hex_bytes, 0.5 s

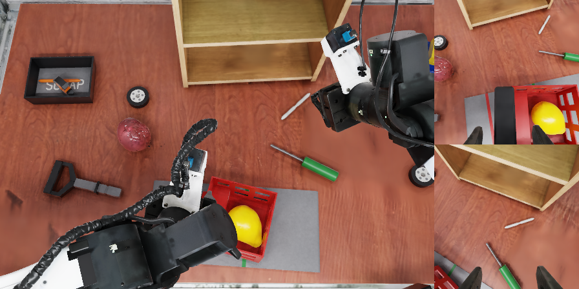R 194 605 338, -27 77 58, 91 0 42, 50. L -36 639 171, 20 71 67, 96 -1 -27, 45. Camera 855, 0 93 37, 100 0 0

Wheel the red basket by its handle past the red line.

80080080080080080075B7FC80280B7FE7F6802FFF
